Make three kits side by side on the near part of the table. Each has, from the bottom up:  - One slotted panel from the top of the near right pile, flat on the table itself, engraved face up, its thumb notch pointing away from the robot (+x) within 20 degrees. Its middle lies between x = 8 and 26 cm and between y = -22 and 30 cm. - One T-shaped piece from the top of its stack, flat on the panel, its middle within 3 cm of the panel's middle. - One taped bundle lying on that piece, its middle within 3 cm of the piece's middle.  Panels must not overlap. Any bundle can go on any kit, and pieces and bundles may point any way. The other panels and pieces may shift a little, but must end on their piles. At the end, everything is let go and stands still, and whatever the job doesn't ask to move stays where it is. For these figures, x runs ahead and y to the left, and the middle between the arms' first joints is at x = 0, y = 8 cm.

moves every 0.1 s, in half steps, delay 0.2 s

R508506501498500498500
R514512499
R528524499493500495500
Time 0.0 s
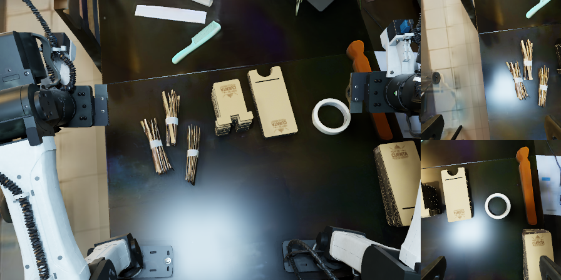C570 R582655324498588547600499506094 L445653318500588547600499502094

R538534499490500492500
R559548498488498488500
R574564495483496485500
R600588482475494484500
R615600471471490483500
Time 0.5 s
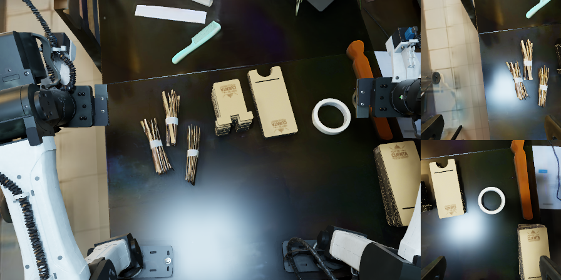C570 R590662321502592540600497504094 L445653318500588547600499502094

R617610451469486483500
R613612439467482486500
R599614427468480492500
R592618425469478495500
R572620436475480498500
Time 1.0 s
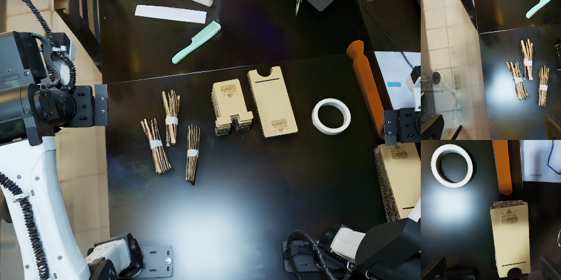C570 R612684310507598518600492505094 L445653318500588547600499502094

R557616453482480499500
R537592481492482499500
R527570501497486496500
R518546511501490496500
R512534508502494498500
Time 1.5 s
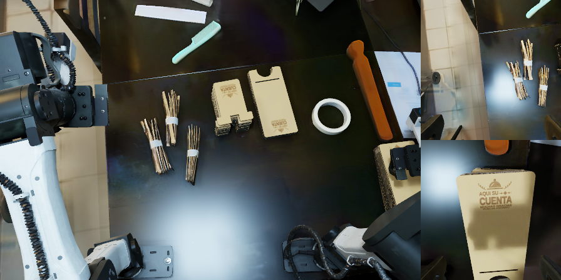C570 R622706300505600506599494513094 L445653318500588547600499502094

R507522505
R502516500
R499510496
R495510495
R495510493494498503500
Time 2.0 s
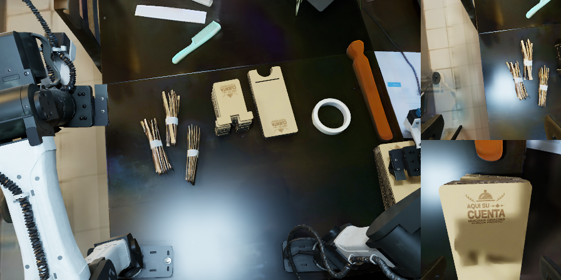C570 R624709302508599508599491515094 L445653318500588547600499502094

R495510493495498505500
R492510491495498505500
R493510493495498505500
R493510493495498505500
R493510493495498505500
R492510491495498505500
R493510493495498505500
R493508493
R493506493
R493506493
R493506493
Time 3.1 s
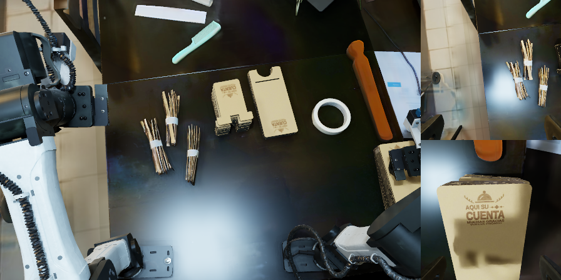C570 R624710302507600507599492515094 L445653318500588547600499502094

R494512491495498505500
R494520491491498508500
R494524491491500508500
R496524491489500508500
R496518491491500508500
R497514492493500505500
R499508492495500505500
R499504494
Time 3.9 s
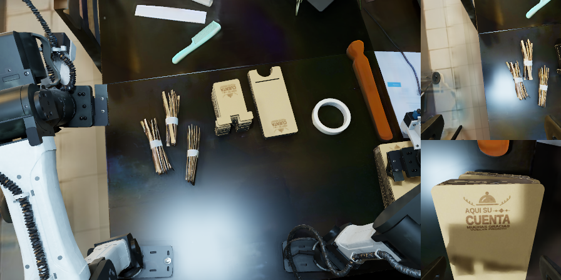C570 R623713301503600503599496515094 L445653318500588547600499502094

R499504494
R499502494
R499502496
R499502496
R499502496
R499502494
R499502496
R499500496
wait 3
R499504496
R499508494496500503500
R497508494
R497508494497500505500
R497506496
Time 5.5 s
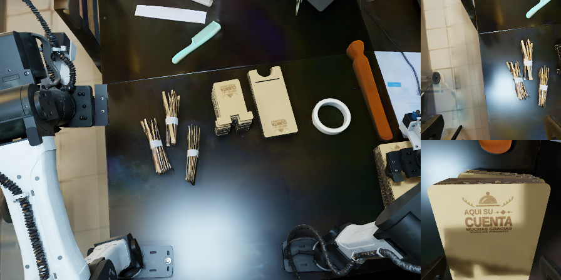C570 R623714301502600502599498515094 L445653318500588547600499502094

R497506496
R497502496
hold
hold
hold
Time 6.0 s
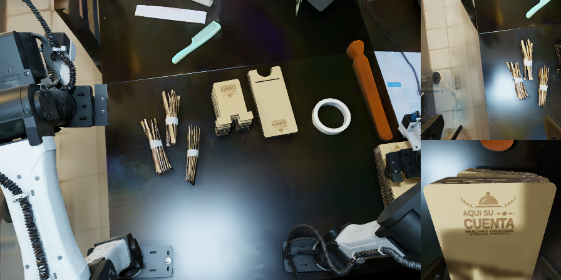C570 R624715300501600501599498515094 L445653318500588547600499502094

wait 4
R496500499
hold
hold
R496500499498500500489
R496500499498500500489
R496500499498500500493
R496500501498500500494
R496500499498500500494
R498500498498500500504
hold
hold
hold
R498492498
R498484498
R498470498
R500454498
R495430507500494500500
R486410511502486498500
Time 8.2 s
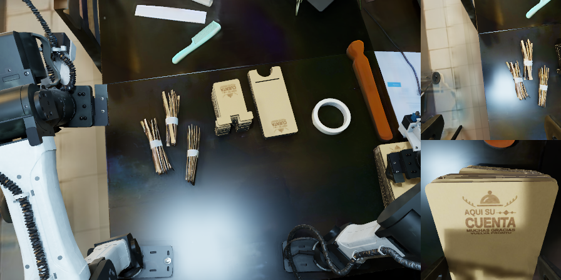C570 R623713300500600500599500515089 L445653318500588547600499502094

R444412528502456500500
R404420544500428500500
R374438547500408500500
R369450542502400500500
R371460529502400500500
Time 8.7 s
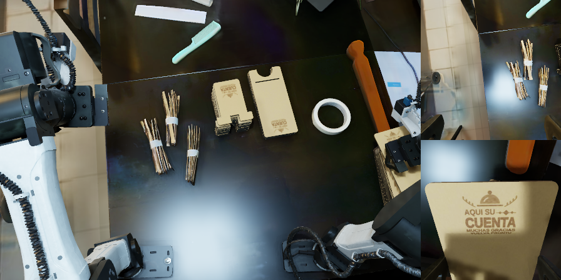C570 R613702308500600499590500544089 L445653318500588547600499502094

R372466523504398499500
R370470511504398499500
R369472503504398499500
R370474489502398502500
R370478479500398502500
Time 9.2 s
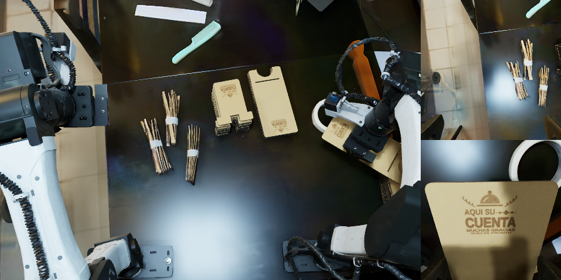C570 R587697316501600500542500591089 L445653318500588547600499502094

R374480466500398502500
R375480460500398502500
R381478448502398502500
R386480441500400502500
R392480432500400502500
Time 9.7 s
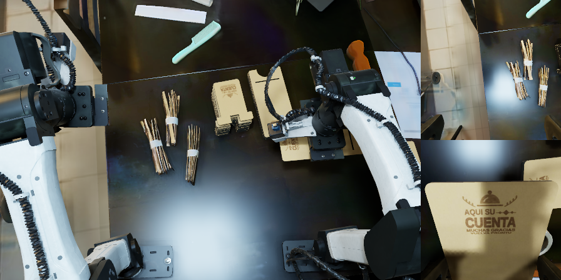C570 R557695313501600500468500595089 L445653318500588547600499502094

R397480427500400502500
R404486420501398504500
R410492417501398504500
R421522413501402504500
R429556411499404504500
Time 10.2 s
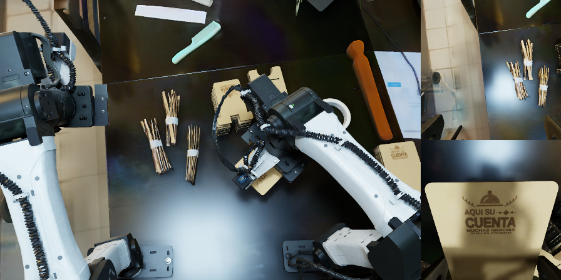C570 R536695302501600500419501559089 L445653318500588547600499502094

R452600436501428506500
R462622468504452511500
R469618495507476515500
R465606510507488517500
R462580517507494517500
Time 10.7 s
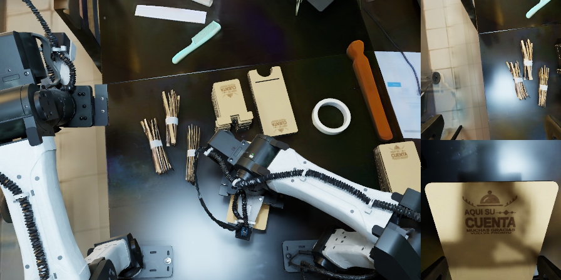C570 R530714288507600497402507518089 L445653318500588547600499502094

R464560515507496515500
R470538512507496515500
R475530507504496511500
R482518503502496510500
R486512501501498508500
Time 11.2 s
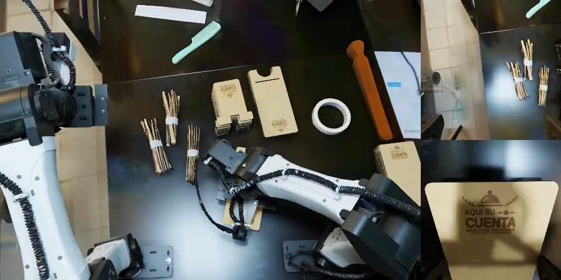C570 R527726290503600500402503517089 L445653318500588547600499502094

R489506498501498506500
R491506496
R493504495
R493504495
R495504493
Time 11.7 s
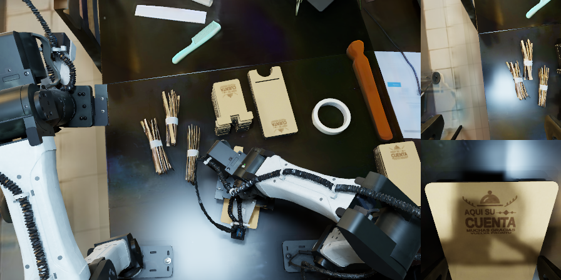C570 R526727291501600501401501517089 L445653318500588547600499502094

R493504493
R493504493
R495504495
R495504495
R495504495
R495504495
R493510495
R493514493
R493516493
R493516495
R493512495
R493510497
